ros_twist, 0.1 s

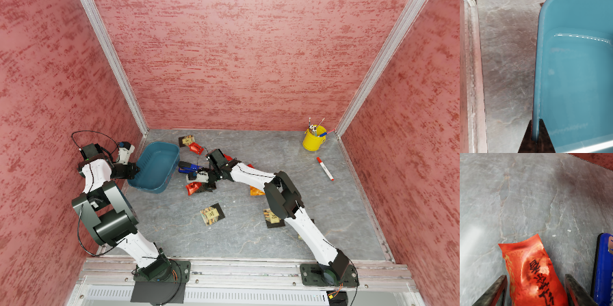R 354 223 29, -8 77 -63, 94 27 21, 60. L 362 465 142, 58 -25 -77, -17 -97 18, 4. Camera -128 57 876, 63 1 -78, 2 -100 0

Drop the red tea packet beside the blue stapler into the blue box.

right_twist: {linear: {x: 0.006, y: 0.002, z: 0.002}, angular: {x: 0.00, y: 0.00, z: 0.00}}
right_gripper: {position: 0.049}
left_twist: {linear: {x: 0.000, y: 0.000, z: 0.000}, angular: {x: 0.00, y: 0.00, z: 0.00}}
left_gripper: {position: 0.000}
